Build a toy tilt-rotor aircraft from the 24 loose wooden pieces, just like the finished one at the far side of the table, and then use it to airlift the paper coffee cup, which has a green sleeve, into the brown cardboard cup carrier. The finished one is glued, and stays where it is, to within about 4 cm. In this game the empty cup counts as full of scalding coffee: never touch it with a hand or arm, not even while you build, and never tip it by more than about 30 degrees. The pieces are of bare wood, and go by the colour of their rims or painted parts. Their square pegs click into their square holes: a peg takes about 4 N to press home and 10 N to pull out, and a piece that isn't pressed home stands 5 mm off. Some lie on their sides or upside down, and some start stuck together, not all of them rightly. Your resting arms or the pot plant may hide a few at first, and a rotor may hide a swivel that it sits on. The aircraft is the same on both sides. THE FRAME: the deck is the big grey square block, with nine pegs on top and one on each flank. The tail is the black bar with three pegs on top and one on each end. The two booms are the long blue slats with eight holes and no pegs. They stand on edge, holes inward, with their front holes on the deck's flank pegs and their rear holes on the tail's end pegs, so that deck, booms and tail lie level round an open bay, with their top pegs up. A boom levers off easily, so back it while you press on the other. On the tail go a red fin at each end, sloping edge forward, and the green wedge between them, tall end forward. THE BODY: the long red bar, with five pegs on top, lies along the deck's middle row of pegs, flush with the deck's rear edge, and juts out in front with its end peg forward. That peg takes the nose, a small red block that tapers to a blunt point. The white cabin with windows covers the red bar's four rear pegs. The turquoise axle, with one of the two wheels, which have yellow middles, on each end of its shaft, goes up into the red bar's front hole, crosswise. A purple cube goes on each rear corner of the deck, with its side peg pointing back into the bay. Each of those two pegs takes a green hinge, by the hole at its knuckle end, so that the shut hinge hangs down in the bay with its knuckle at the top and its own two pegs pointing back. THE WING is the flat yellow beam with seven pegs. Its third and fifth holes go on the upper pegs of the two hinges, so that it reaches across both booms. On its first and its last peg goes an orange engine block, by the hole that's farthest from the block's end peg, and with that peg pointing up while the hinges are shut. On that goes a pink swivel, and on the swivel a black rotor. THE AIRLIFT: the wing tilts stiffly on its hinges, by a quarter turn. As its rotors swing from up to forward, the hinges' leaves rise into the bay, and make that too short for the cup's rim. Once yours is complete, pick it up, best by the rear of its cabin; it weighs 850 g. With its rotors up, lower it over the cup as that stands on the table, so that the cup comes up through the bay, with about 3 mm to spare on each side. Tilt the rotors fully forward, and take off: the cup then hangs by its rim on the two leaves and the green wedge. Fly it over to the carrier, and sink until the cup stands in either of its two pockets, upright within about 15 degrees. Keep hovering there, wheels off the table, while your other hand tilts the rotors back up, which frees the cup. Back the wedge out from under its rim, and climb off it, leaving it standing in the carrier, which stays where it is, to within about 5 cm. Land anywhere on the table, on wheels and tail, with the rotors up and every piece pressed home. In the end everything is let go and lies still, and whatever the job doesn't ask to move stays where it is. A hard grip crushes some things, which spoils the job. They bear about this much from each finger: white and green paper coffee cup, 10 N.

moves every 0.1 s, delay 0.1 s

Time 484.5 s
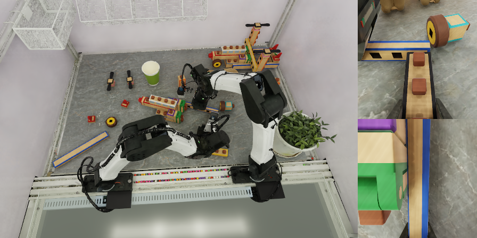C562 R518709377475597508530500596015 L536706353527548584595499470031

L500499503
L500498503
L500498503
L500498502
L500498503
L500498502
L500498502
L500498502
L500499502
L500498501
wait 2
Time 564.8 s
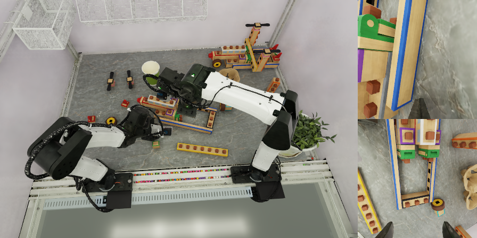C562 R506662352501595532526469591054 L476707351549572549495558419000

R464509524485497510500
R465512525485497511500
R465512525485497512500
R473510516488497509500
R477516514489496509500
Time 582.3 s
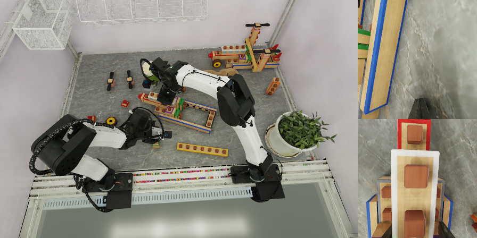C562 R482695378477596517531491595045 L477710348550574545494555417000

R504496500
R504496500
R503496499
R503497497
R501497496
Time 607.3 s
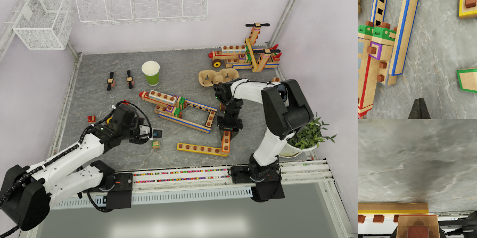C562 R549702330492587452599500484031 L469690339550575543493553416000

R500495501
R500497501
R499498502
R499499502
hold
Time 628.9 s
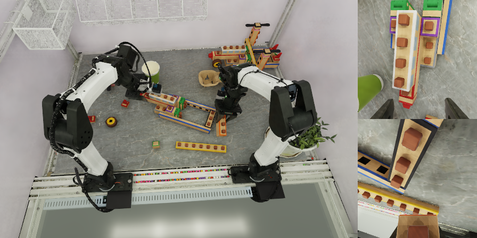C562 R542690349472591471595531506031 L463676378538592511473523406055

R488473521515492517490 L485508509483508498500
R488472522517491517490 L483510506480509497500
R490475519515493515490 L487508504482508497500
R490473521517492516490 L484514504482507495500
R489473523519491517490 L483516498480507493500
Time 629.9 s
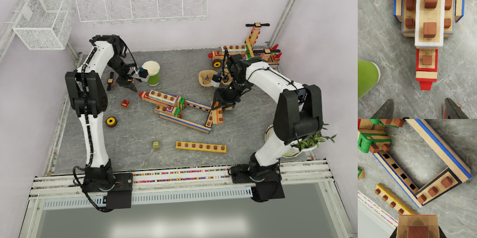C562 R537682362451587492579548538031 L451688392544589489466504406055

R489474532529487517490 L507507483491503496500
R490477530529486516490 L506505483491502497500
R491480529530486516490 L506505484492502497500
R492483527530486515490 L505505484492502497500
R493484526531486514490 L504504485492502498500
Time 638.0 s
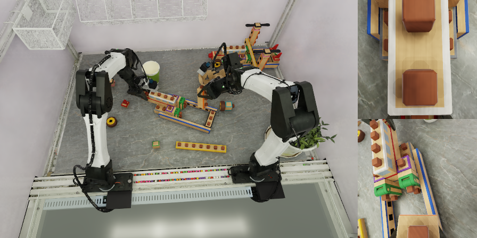C562 R523684377432572513556540573031 L461700386546587481463500407031

R511503477476513488490 L501501499
R512504475476513488490 L501501499
R513503474476513487490
R514503473477513486490
R515501472477512485490
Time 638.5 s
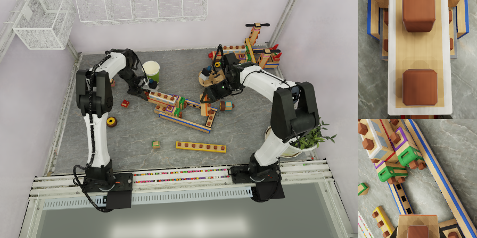C562 R527685368443582500571550550031 L461701386546587481463499407031

R515500471478512484490
R516500470478512484490
R518501469478512483490
R519500468477512482490
R520499467478512481490
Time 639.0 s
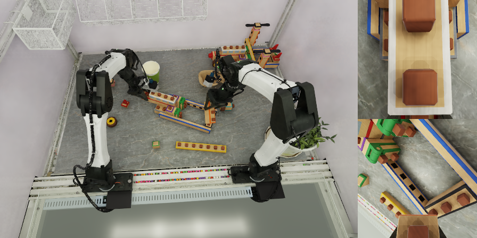C562 R532685358457589485585546525031 L461701386546587481463499407031

R520499467478511481490
R521502465478511480490
R522502465478511479490
R523505465478510478490
R524508465478510477490
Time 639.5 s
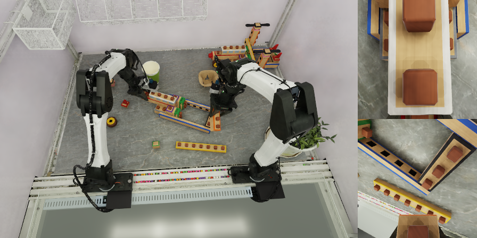C562 R537686348470591471594533505031 L461701386546586481463499407031

R525518463477509476490
R526525462477508475490
R523525467479506479490
R521523472483504481490
R518520477486503484490
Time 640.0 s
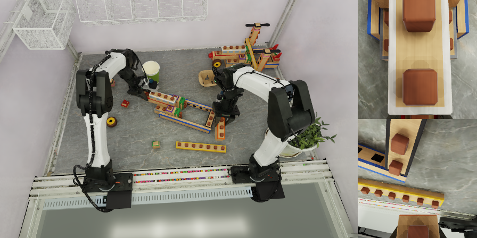C562 R543692340483590459599515492031 L461701386546586481463499407031

R517520477487502485490
R515519480488501486490
R514516482489501488490
R512514486490500490490
R511514487491499491490
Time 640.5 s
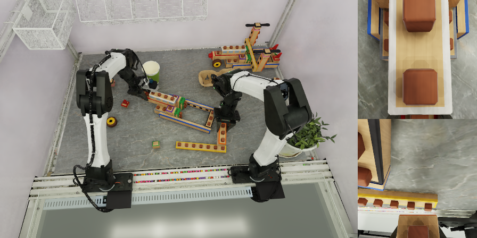C562 R544697337488588455599508488031 L461701386547586481463499407031

R511514488492498492490
R511514488492498492490
R510513488492498492490
R510511488492498492490
R510508487492498493490
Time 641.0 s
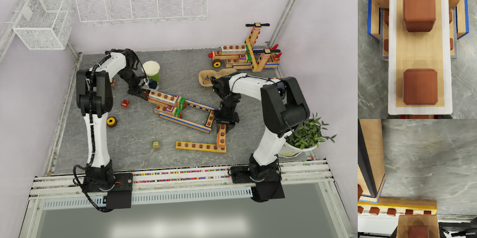C562 R545700337488589455599507487031 L461701386547586481463499407031

R510505487492498493490
R510504487492498493490
R510504487492498493490
R510504487491498493490
R509503487492498493490
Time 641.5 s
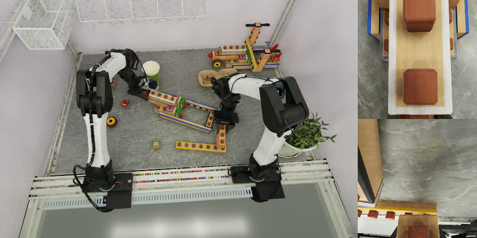C562 R546702336491588453599504488031 L461701386547586481463499407032

R508500489494499495490
R505498492496499497490
R503498495
R501499498
hold
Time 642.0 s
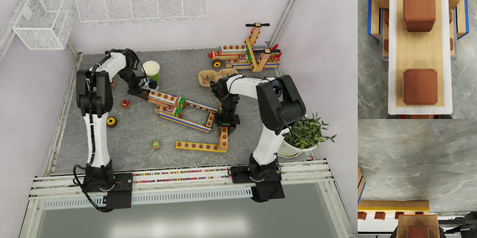C562 R547702334495586449599500489031 L461701386547586481463499407032

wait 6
R501500502502501500490
R502501503503501500490
R502502503
R501503503
R501503503
R501503503
R501503503
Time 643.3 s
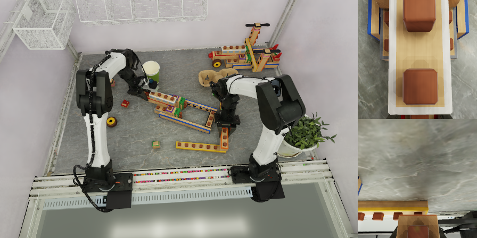C562 R548702333495586449599499489031 L461701386547586481463499407032

R501503503
R501503503
R501502503
R500501503
R500500503
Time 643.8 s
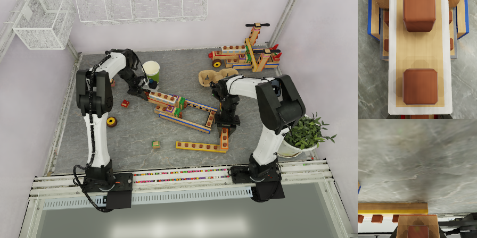C562 R548703334495586449599499489031 L461700386547586481463499407032

hold
hold
hold
hold
R500500500
R500501500
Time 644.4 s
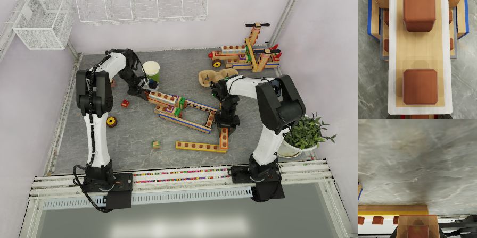C562 R548703334495587450599499489031 L461700386547586481463499407032

R499502500
R499502500499499500490
R499502500
R500503500
R500503500
R500504500
R500505500
R500505500498499499490
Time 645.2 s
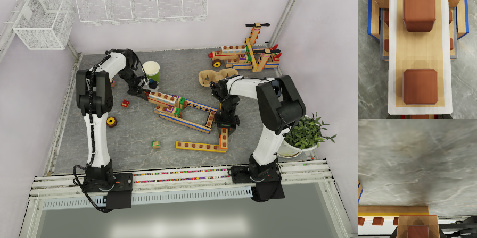C562 R547704334495587451599500489031 L461701386547586481463499407032

R500505499
R500504499
R500504499
R500504499
R500504499
R500504499
hold
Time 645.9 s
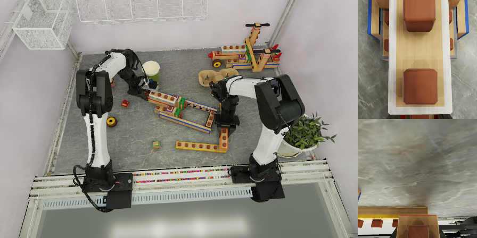C562 R548705334496586449599498489031 L461701386547586481463499407032

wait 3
R500501501
R500502500
R499506501
R499509502502500501490
R498511506504500501490
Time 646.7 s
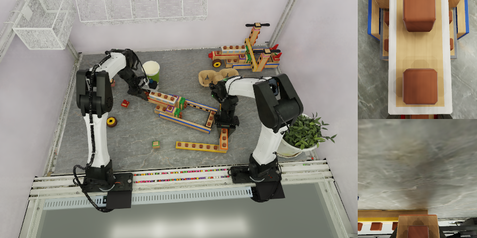C562 R548706334496586449599498489031 L461701386547586481463499407032

R496512509506500502490
R496513510506500502490
R495513513507500503490
R494514515509500503490
R493515518510500504490
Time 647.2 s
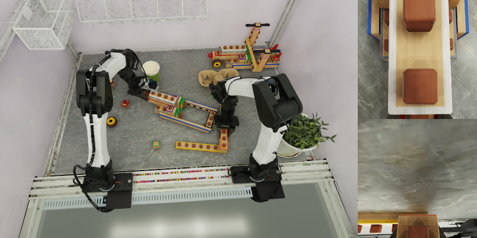C562 R548706334496586449599498489031 L461701386547586481463499407032

R493514518510500504490
R493514520511500504490
R493516522512499503490
R493515522512499503490
R494514521511500503490
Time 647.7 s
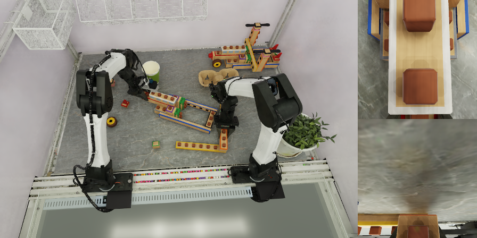C562 R548707334496586450599499490031 L461701386547586481463499407032

R494514521511500503490
R494514521511500503490
R494514521511500503490
R494514521511500503490
R494514521511500503490
R494514521511500503490
R494514521511500503490
R494514521511500503490
R494514521511500503490
R494514521511500503490
R494514521511500503490
R494516520511500504490
R494517520512500505490
R494517520511500507490
R494517519511500508490
R493516519512500507490
R492515518514499506490
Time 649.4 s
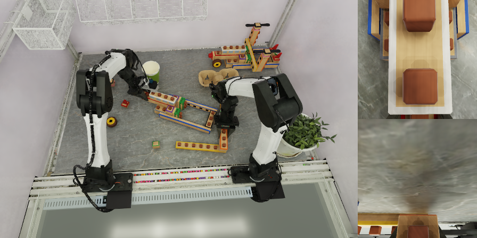C562 R548707334495586450599500490031 L461701386547586481463499407031

R492515518514499504490
R493516519513500503490
R494517519511500502490
R494517519510500501490
R494518520509500502490
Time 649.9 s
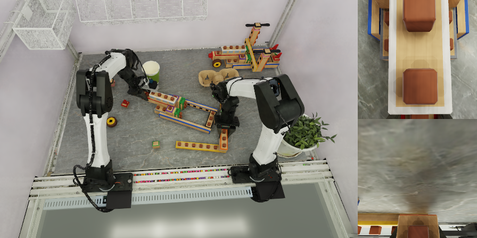C562 R548707334494587451599501489031 L461701386547586481463499407031

R494518520509500504490
R493517519510499504490
R493517519511499504490
R493517519511499504490
R493517519511499504490
R493517519511499504490
R493517519511499504490
R493517519511499504490
R493517519511499504490
R493517519511499504490
R493517519511499504490
R493517519511499504490
R493517519511499504490
R495512514508500503490
R498508508505500502490
R499502505503500502490
R500497501501500501490
R500494502
R500489501
R502483501
R502478500
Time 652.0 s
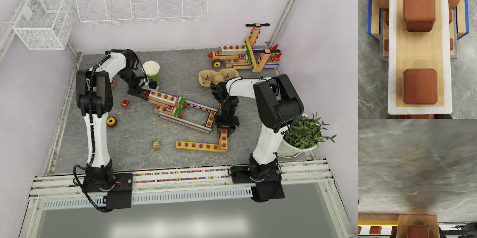C562 R548706335495587451599500489031 L461701386547586481463499407031

R503473500
R502471498
R502477497
R502483496
R502488496
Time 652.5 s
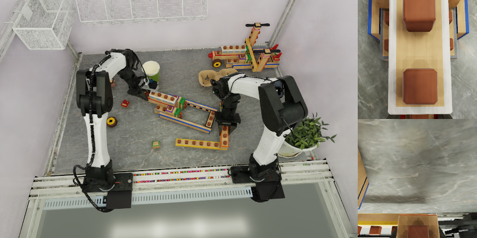C562 R548701335495587451599500490031 L461701386547586481463499407031

R502490498
R501491499
R501491500
R501492500
R500494500
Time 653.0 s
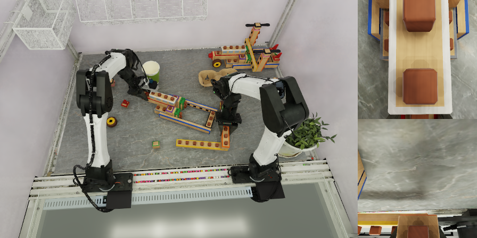C562 R548699335494587452600501490031 L461701386547586481463499407031

R500497500
hold
hold
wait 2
R499490500
R499479500
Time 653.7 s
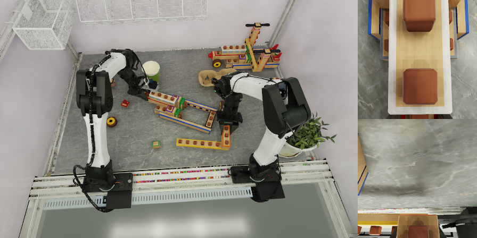C562 R548697335494587452600501490031 L461701386547586481463499407031

R498464502502499502490
R498453503502499504490
R494462507505496509490
R491476510507494514490
R488490514509492517490
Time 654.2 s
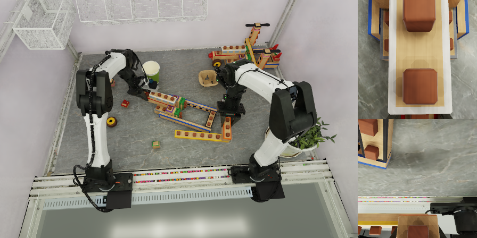C562 R547683339487590459599511494031 L461701386547586481463499407031

R485496520511491519490
R482496527515490520490
R480495532519489522490
R480493534521489522490
R480491536522489522490
